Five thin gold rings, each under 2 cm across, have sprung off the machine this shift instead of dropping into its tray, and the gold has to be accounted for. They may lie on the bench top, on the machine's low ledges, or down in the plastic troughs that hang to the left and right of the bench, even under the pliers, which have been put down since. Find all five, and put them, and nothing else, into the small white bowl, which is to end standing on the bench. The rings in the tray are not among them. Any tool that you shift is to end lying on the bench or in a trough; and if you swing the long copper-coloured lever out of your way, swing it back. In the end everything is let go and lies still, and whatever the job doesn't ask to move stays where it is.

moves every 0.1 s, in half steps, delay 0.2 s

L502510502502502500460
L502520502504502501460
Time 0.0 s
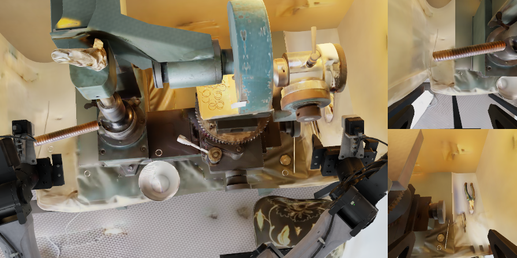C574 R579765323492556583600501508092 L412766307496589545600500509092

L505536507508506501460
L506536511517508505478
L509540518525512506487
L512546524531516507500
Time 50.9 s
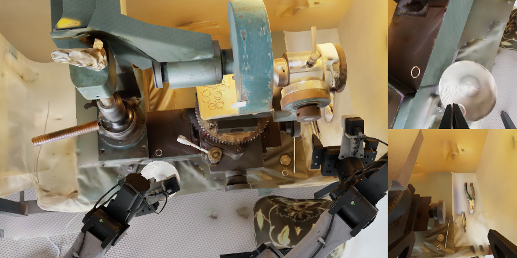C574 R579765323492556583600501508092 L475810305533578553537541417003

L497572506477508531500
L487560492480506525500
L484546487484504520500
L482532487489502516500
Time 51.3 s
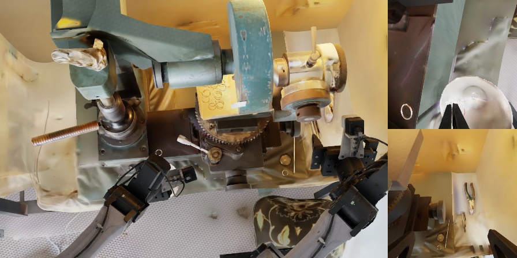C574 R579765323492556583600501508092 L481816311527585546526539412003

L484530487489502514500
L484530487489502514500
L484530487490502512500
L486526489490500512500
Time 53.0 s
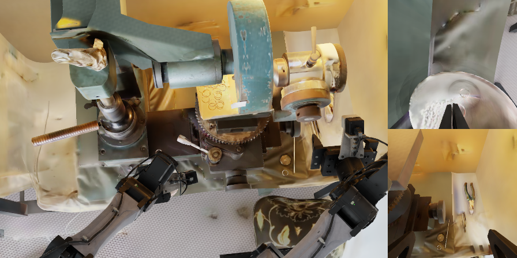C574 R579765323492556583600501508092 L477830308514594531520528406003

L498508498498500502514
L500506498498500500509
L500506498
L500504500
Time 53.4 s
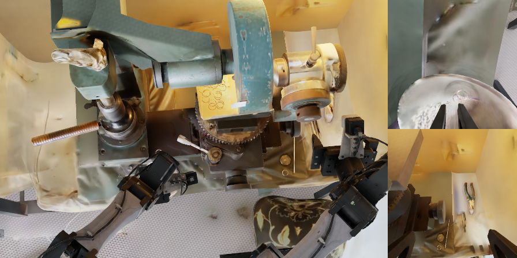C574 R579765323492556583600501508092 L477832308512595529519527406016

L500504500
L500504500
hold
hold
hold
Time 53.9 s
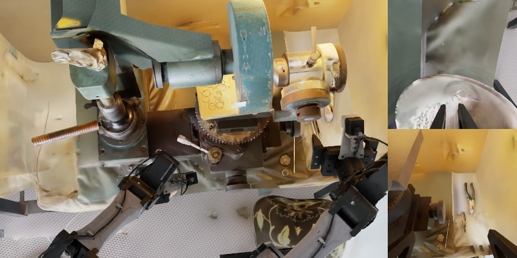C574 R579765323492556583600501508092 L477833308512595529519526405016

L504480503507500495500
L505462505512500492500
L506426511523494484500
L505392519533486475500
L500386510532460467512
L494402497522436463512
L488430488513422460506
L480448484505416460500
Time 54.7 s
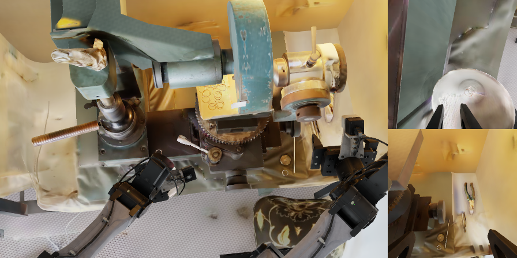C574 R579765323492556583600501508092 L478818310520588543530536412025

L467456488501412458500
L460456495501410458500
L459452503503408456500
L460450507505408456500
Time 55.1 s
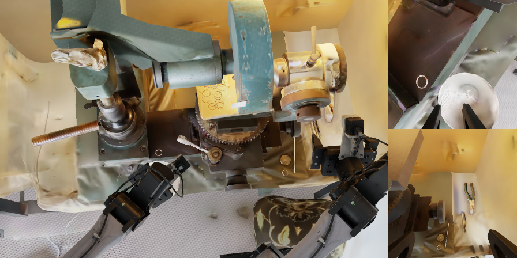C574 R579765323492556583600501508092 L477810310518582554566531432028

L474446520505412458500
L486440532506416463500
L497450540505426470500
L498474536502436478500
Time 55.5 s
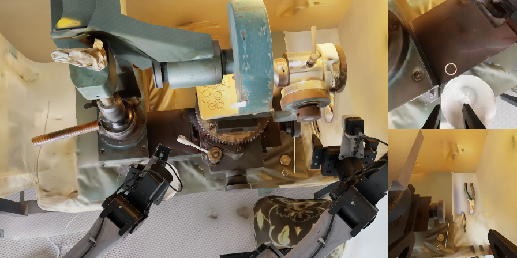C574 R579765323492556583600501508092 L473804312508580560592517465028

L497496528496446487500
L500498524497452491500
L504498523497458493500
L503500519499462496500
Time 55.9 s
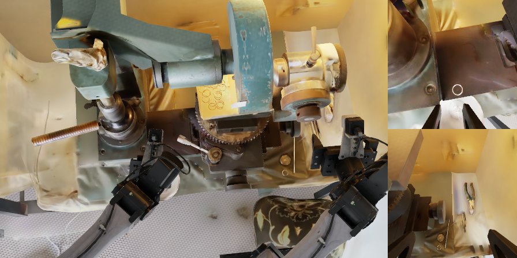C574 R579765323492556583600501508092 L475801318499579561600506494028

L500502512498470498500
L501502508498474500500
L498498502500482502500
L496496499502488502500
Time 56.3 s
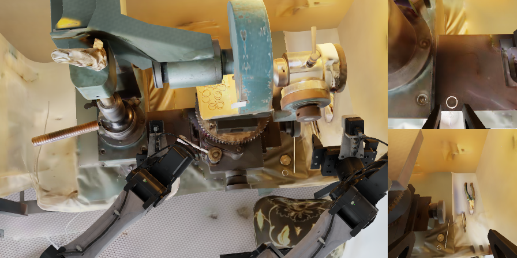C574 R579765323492556583600501508092 L477802322492581558600504509028

L491494494502492502500
L490492496504494503500
L492492497504494503500
L492492497504494503500
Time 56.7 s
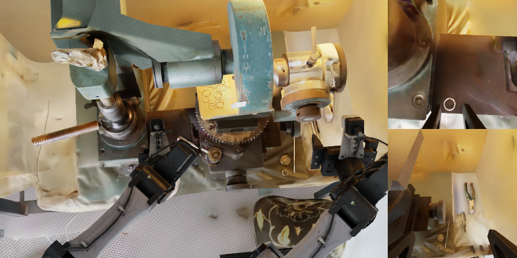C574 R579765323492556583600501508092 L477803323490582557599503513028

L492492497
L494494497
L496494499
L500494500
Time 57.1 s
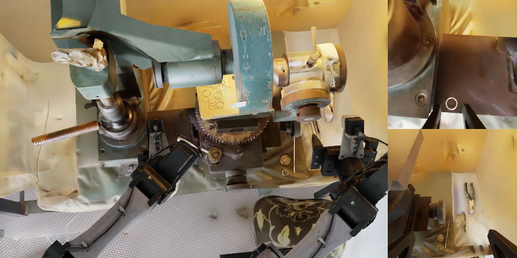C574 R579765323492556583600501508092 L477803322488581557599504515028

L500494500
L502494500
L502494500
L502494500
L502494500
L502496500
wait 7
L504506503505500493500
L507516505510500488500
L505526505508500489500
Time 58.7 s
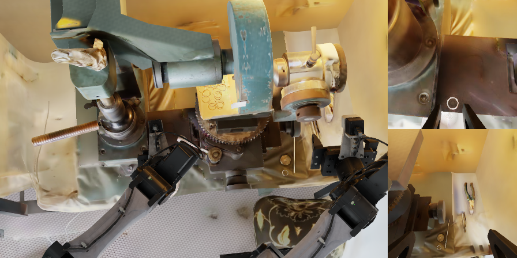C574 R579765323492556583600501508092 L476802322487580558599505516028

L505536505501500494500
L507536507498500500500
L505538505496500501500
L502544502493500503500
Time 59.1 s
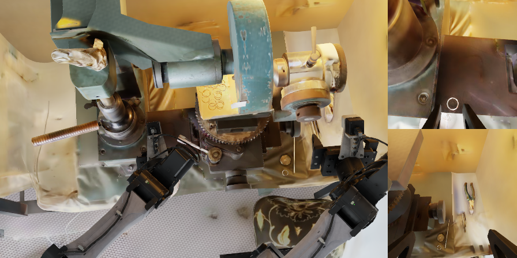C574 R579765323492556583600501508092 L476803322489579560599501516028

L502548500491500505500
L502548500491500505500
L502548500491500505500
L502546500493500505500
L502544500493500503500
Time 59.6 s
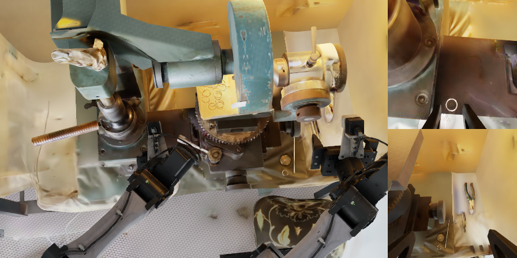C574 R579765323492556583600501508092 L476803322490579561599501516028

L500538500493500503500
L502522500
L504506503
L502504500
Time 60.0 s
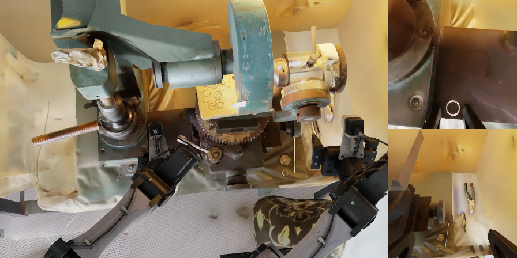C574 R579765323492556583600501508092 L476808322487580558599504516028

hold
L498504500
L498504498
L498504498
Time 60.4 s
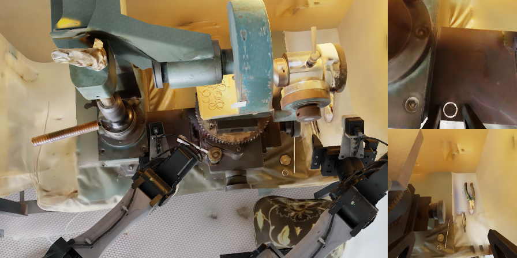C574 R579765323492556583600501508092 L477808323488580559599503516028

L498504498
L498504498
L498504498
L498504498
L498504498
L496506497
L496508497
L494508497
L495508495
L495508493
L493508493
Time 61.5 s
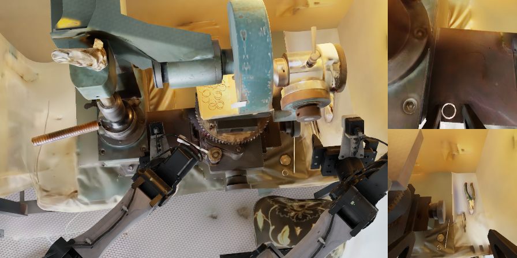C574 R579765323492556583600501508092 L477808323489580559599502516028

L493508493
L493508493495502503495
L493508493495502503495
L495508493496502501494
L495508493496502501494
L495508493496502501494
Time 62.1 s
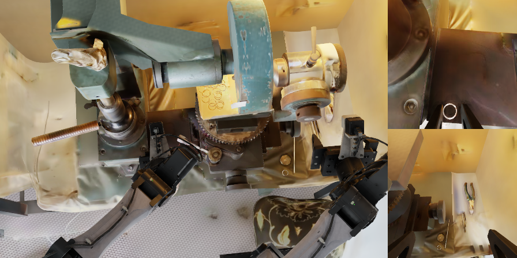C574 R579765323492556583600501508092 L477808323489579560599502516023

L497508493496502501494
L499508494496502501494
L499508494496502499494
L499508494496502499495
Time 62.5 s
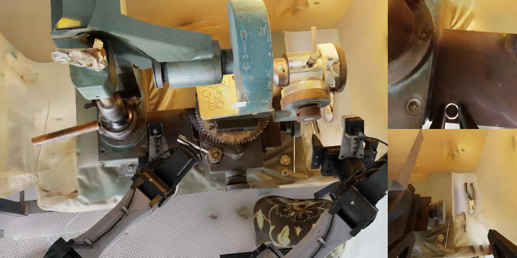C574 R579765323492556583600501508092 L476808323488579560599503516017

L501508494496502499495
L501508494494502501507
L501508494
L501508494
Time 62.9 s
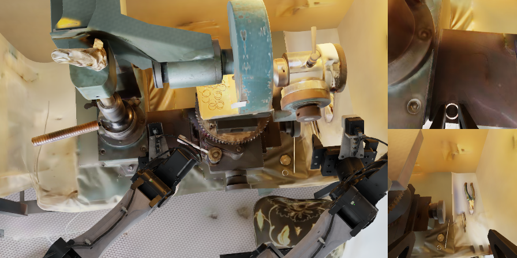C574 R579765323492556583600501508092 L476808323488579560599503516016

L501508494
L501508494
L501508494
L501508494
L501508494
L501508494
L501508494
L501508494
L501508494
L501508494
L499498494496502497500
L499488492499502496500
L500474488503506492500
L499460482508508491500
L501454468511534496500
L505448458514556502500
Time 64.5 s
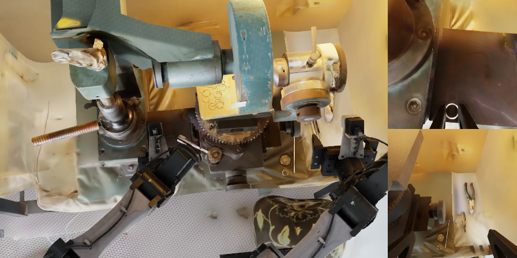C574 R579765323492556583600501508092 L476808322489579560599502515016

L501452456516578513500
L503456458519590521500
L509464473520592526500
L510468488522590528500
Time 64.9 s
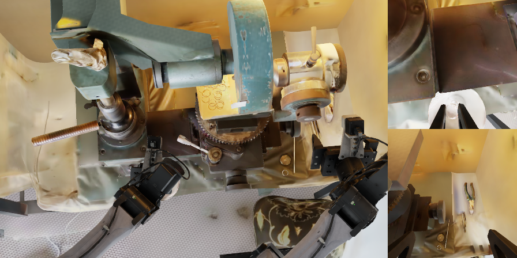C574 R579765323492556583600501508092 L474809312502582557599505489016

L518476501522588528500
L525480506521588530500
L534482514521590530500
L537484519521590530500
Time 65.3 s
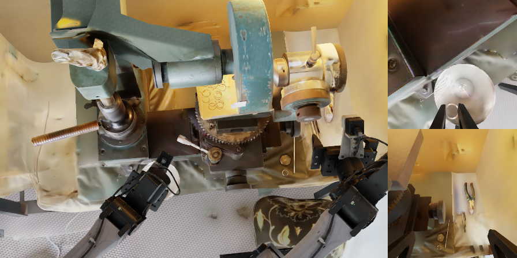C574 R579765323492556583600501508092 L473812306514585551583519447016

L532492526519586530500
L529498529517582529500
L526494537518568523500
L527488543519556517500
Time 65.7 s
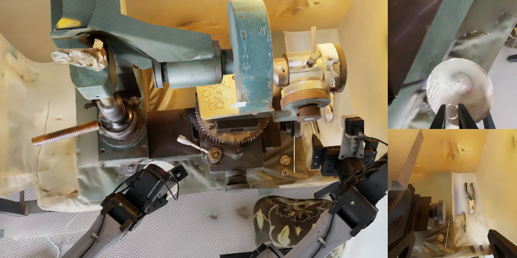C574 R579765323492556583600501508092 L475817304520588542549529418016

L527482545517538509500
L527482545513524504500
L525470543514514498500
L524462541517506495500
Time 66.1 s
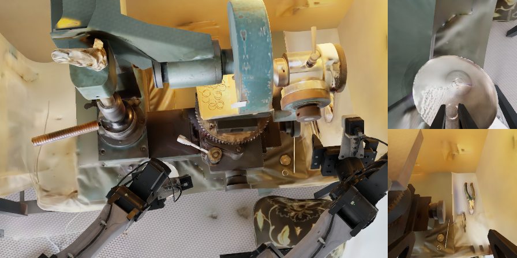C574 R579765323492556583600501508092 L476824304518593533522529407016

L522454540520504491500
L522452540520502491500
L522454540520500491500
L520454540520500491500
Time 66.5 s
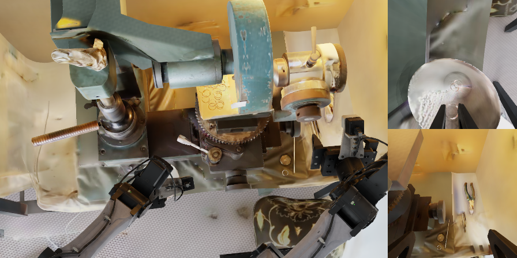C574 R579765323492556583600501508092 L476826304518593531517528406016

L516458535517500493500
L508470526513498494500
L502482514509498497500
L499488508
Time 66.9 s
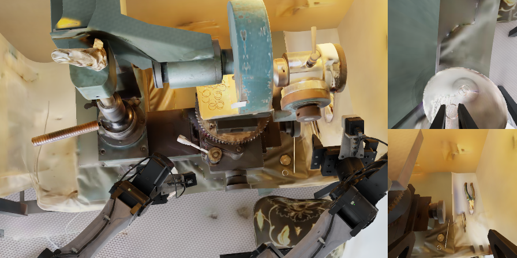C574 R579765323492556583600501508092 L479822308521591536517533407016

L497490504
L498492502
L500492502
hold
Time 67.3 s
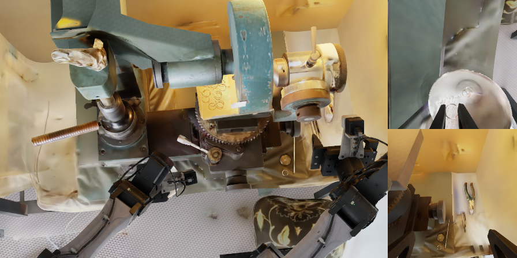C574 R579765323492556583600501508092 L479821309522590538518534408016

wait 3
L497526495491500505500
L495552491484500511500
L492570486479500515500
L489586484475500518500
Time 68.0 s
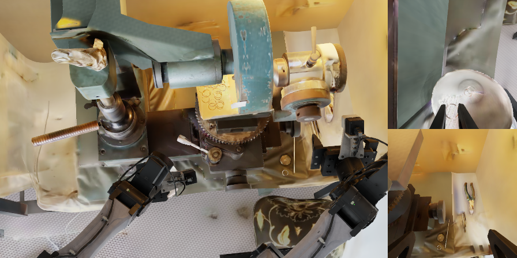C574 R579765323492556583600501508092 L479820310522590538518535408016

L489570484479500515500
L490554486484500511500
L492536488488500508514
L493528491491500507514
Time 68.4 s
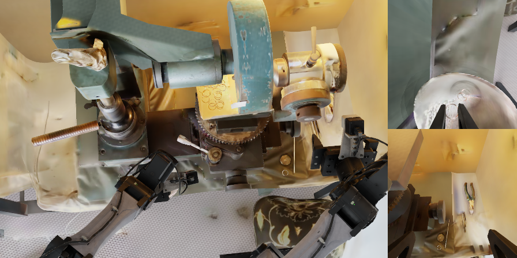C574 R579765323492556583600501508092 L478828309516594531516528406016

L493526491493500505509
L493526491493500505500
L493526491493500505500
L494526489491500507500
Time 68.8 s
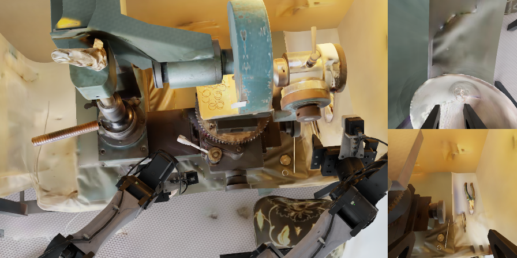C574 R579765323492556583600501508092 L478829309516594530516528405030

L492524488491500507500
L493518491493500505500
L495508493
L495504493
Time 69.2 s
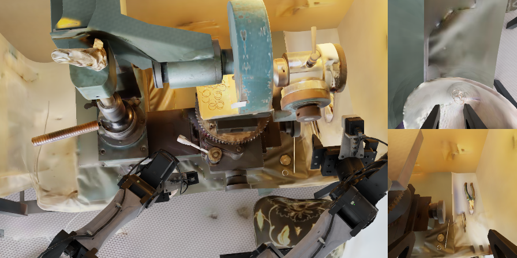C574 R579765323492556583600501508092 L478832308514595528516526405030

L495504493
L495504493
L495504493
L495504493
L495504493
L497504495
L497504495
L498502498
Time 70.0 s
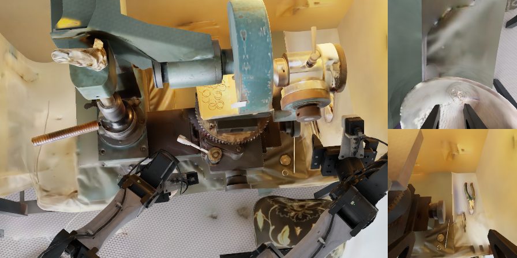C574 R579765323492556583600501508092 L478832308514595528515526405030

hold
hold
R503518496498506502460 L502478502507500495500
R505538495495510505460 L505458507514500490500
R512570490493522507460 L507420507524498480500
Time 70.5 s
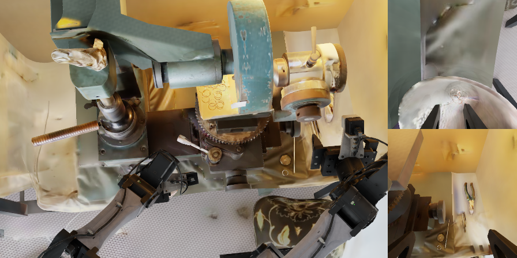C574 R579766323492556583600501508082 L478832308513595527515525404030

R520588487491532507474 L509386510531496471500
R523608486490544500484 L476384486520478467500
R522618488490550496500 L440404459502462466500
R510626490491548494500 L393438439483444467515
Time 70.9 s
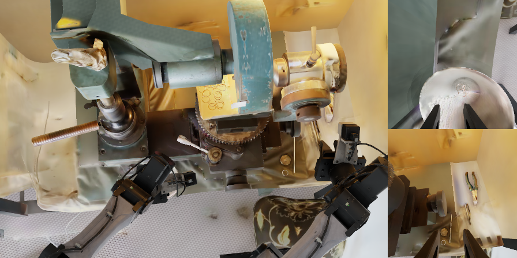C574 R579779320495561579600509500029 L478822308520591536518533407030

R505624493491548490500 L370458429473436465515
R495622495492542488500 L360468429472430465508
R487622496492540488500 L360472429472428465500
R485610493493534491500 L367474425475426467500
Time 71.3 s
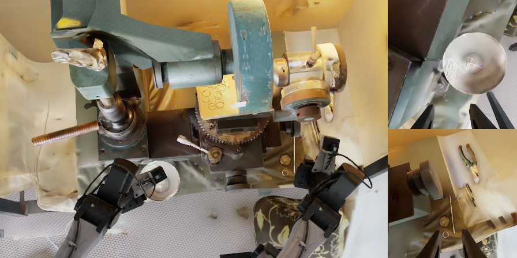C574 R573804317505570571598510483027 L459810303521588542550527418044

R487598494495532491500 L374476420479424468500
R495572495498526489500 L397478424483432471500
R497558495497520491500 L416476433488438474500
R508528499501516492500 L446476450493454479500
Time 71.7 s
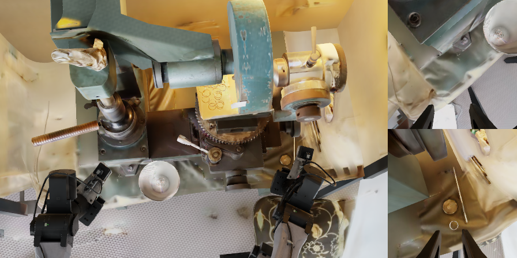C574 R564826313510578562596508474027 L432807294512591540584512448045

R518508503503514492500 L461468467501466484500
R521496508505512493500 L486468485506484489500
R517496505505510493500 L503472496509496493500
R516498503503510494500 L513474504511504494500
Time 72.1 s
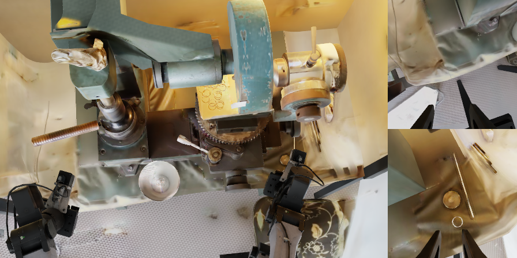C574 R562832312513579560595506471027 L419806285508593535597501475045

R514500502503508494500 L513474508513504496500
R510502502503506496500 L510474510513504496500
R506502499 L510474510513504498500
L509478510513504498500
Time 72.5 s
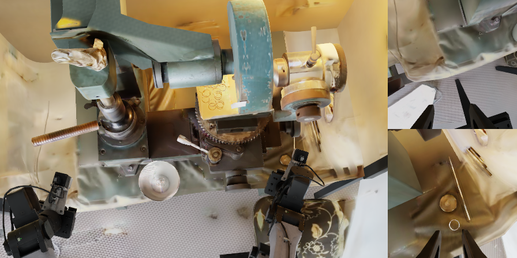C574 R564831312516578560595505468027 L419806284509593534597499477045

L505486505508502499500
L504494503
hold
hold
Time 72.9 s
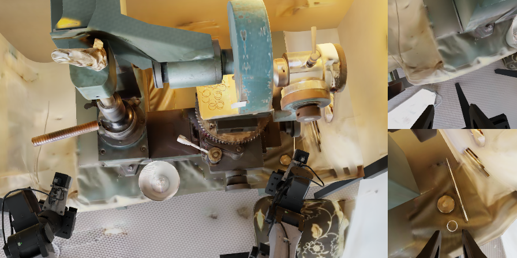C574 R565832313518577561594504467027 L420803285510591539597499476045

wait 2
R505508519511500496500
R510516536522500492500
R507524530515500494500
R506512523509500495500
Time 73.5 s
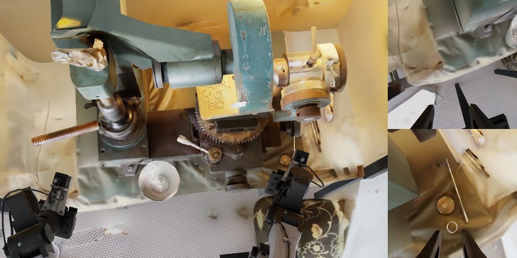C574 R565833313519576562594504467027 L420803285511591539597499476045

R505498517507500497500
R503502509500500498500
R500510500496500501500
R499514496493500503500
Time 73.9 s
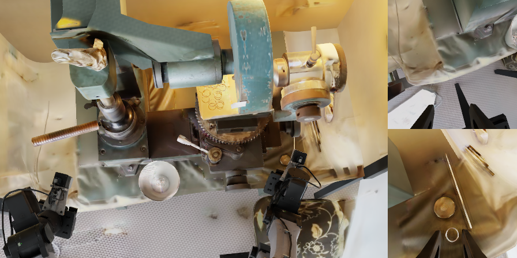C574 R565838314519575563594504467027 L420803285511591539597499476045

R498510498
R498504500
hold
hold
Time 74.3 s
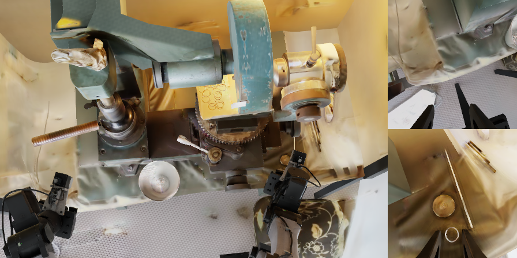C574 R565839314519577561594504467027 L420803285511591539597499476045

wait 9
R499506496
R499508496
R499510496
R499508494
R497508493
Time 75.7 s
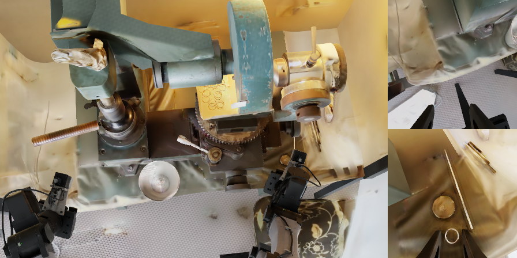C574 R565839314519577562594504467027 L420803285510591539597499476045

R497510491
R497510491
R497508491496500501495
R497508491496500501495
R495508491496500501494
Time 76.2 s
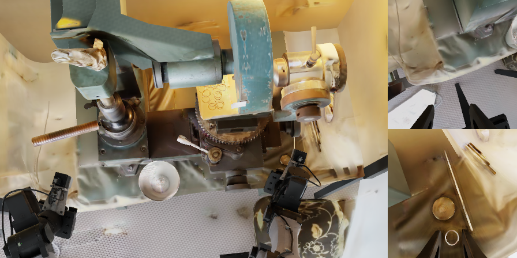C574 R565839315519576562594504466026 L420803285510591539597499476045

R495508491496498501494
R495508493496498501494
R495508493498498502494
R493508493498498502494
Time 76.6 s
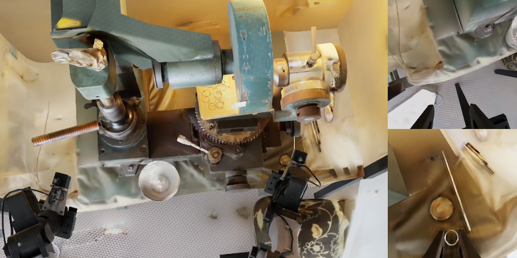C574 R566839314520576561594503466019 L420803285510591539597499476045

R495508493498498502495
R493508493498498502507
R495508493
R495508493
